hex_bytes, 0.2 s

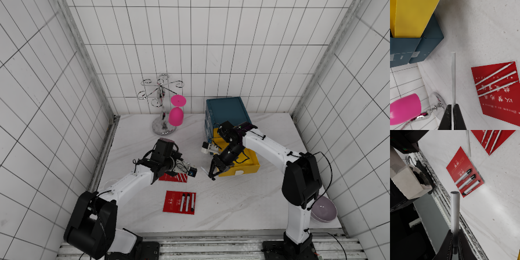R 73 736 379, -58 71 -40, 52 70 49, 9. L -59 768 465, 40 73 55, -31 68 -66, 2. Camera 906, 0 77 64, 100 -1 0

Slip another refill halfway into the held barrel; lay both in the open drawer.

800800800800800800FFF8A88057EF814823854FFF
